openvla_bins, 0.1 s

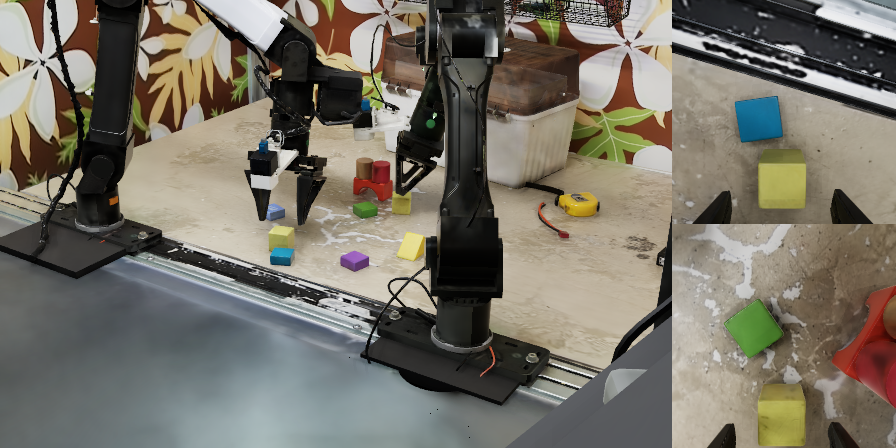R 107 -67 1509, -34 85 41, 10 -40 91, 53. L -78 -14 1382, -9 99 9, -95 -11 28, 54. Camera 592, 0 -92 -40

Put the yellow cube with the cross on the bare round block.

128 128 128 128 128 128 144 128 128 128 128 128 128 144
